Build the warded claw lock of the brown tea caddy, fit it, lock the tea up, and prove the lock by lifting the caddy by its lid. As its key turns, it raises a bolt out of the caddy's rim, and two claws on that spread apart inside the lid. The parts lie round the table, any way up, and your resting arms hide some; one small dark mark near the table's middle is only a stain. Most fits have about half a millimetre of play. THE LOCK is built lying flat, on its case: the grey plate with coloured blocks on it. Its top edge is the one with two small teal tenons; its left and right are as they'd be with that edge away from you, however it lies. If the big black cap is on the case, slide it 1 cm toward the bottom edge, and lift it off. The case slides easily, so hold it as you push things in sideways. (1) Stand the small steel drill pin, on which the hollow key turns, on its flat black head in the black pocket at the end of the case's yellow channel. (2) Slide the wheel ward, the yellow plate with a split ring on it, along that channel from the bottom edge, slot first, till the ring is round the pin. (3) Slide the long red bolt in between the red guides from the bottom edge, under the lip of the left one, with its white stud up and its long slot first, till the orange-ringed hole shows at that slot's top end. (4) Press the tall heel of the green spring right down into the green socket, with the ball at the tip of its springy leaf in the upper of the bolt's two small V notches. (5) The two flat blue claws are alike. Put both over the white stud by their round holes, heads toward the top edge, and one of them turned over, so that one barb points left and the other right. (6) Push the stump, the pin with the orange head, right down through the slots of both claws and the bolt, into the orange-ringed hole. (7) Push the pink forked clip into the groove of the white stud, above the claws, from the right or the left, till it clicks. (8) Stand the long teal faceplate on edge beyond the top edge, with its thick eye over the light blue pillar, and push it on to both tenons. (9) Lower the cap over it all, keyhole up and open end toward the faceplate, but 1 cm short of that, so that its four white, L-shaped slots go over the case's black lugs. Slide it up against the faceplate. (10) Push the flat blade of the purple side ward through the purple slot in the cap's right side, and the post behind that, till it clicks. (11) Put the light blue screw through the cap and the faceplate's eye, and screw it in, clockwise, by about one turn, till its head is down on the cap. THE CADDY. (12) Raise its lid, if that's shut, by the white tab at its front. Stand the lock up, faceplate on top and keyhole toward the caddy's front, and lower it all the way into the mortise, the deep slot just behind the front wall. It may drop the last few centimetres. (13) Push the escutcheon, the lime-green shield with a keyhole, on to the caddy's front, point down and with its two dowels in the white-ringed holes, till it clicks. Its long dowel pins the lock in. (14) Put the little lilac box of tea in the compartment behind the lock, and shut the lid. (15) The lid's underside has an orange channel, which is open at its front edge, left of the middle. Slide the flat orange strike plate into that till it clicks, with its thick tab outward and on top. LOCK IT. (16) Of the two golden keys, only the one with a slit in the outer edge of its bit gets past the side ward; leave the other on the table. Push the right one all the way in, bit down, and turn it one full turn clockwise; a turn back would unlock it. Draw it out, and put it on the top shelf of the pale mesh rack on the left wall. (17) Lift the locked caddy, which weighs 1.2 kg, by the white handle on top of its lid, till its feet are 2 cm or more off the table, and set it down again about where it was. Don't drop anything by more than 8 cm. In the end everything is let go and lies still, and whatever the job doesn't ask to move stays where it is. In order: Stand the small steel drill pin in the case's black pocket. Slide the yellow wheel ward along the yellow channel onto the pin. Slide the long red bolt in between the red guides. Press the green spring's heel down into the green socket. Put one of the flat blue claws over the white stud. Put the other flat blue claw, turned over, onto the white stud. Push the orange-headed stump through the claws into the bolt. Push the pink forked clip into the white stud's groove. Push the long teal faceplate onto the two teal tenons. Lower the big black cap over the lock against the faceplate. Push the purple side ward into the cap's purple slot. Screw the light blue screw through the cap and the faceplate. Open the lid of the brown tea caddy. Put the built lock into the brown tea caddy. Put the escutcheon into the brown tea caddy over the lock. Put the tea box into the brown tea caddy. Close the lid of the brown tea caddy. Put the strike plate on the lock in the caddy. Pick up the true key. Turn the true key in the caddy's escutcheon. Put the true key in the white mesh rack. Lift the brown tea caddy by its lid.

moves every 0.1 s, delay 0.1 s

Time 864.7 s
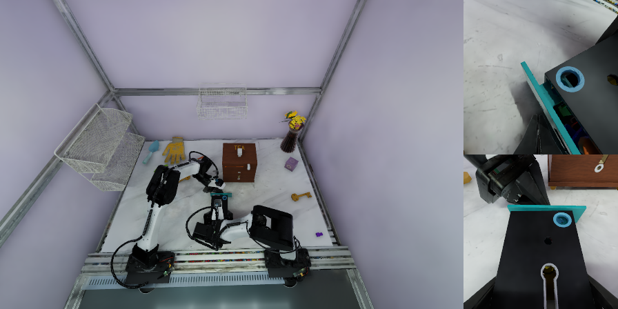C552 R487719328499563578600499502087 L490724355570561463453500412001

R498493500504501500500
R498492500504501500500
R498493500504501500500
R498493501503501500500
R498494501
R499496501
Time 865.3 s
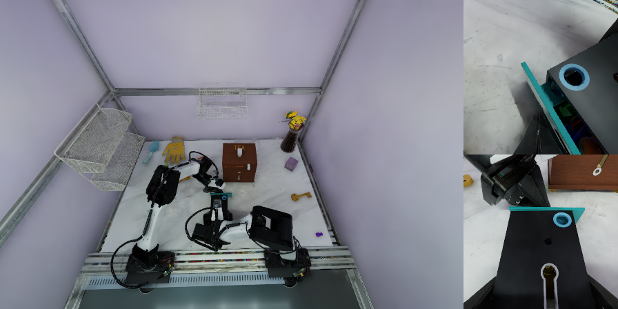C552 R487717328500561580600499501087 L490724355570561463453500412001

R500498500
hold
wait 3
R501502500
R501503501500502500500
R502505501
